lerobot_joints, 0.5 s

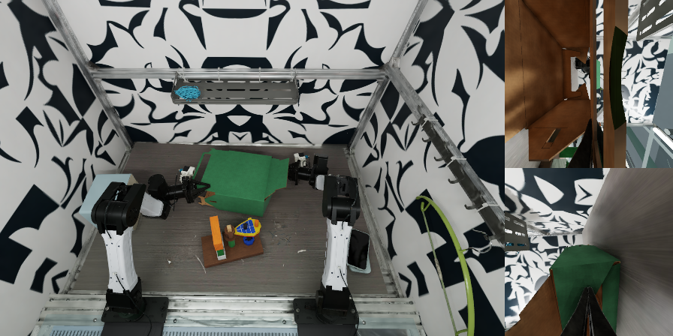R joints -5 141 90 16 -71 58, 544 -190 71, 34 92 -19, -9 -17 -98, 0. L joints -5 126 52 74 73 -90, 411 113 125, 23 -97 0, 1 0 100, 2. Camera -114 -63 914, 62 0 -78, 1 -100 1
{"right_j1.pos": -4.9, "right_j2.pos": 141.5, "right_j3.pos": 90.4, "right_j4.pos": 16.5, "right_j5.pos": -71.0, "right_j6.pos": 58.0, "right_grip.pos": 0, "left_j1.pos": -4.6, "left_j2.pos": 126.1, "left_j3.pos": 52.3, "left_j4.pos": 74.0, "left_j5.pos": 72.6, "left_j6.pos": -90.1, "left_grip.pos": 3}

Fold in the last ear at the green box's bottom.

{"right_j1.pos": -1.3, "right_j2.pos": 139.7, "right_j3.pos": 86.1, "right_j4.pos": 24.2, "right_j5.pos": -68.3, "right_j6.pos": 63.1, "right_grip.pos": 0, "left_j1.pos": -4.8, "left_j2.pos": 126.2, "left_j3.pos": 52.6, "left_j4.pos": 73.6, "left_j5.pos": 73.4, "left_j6.pos": -90.6, "left_grip.pos": 0}
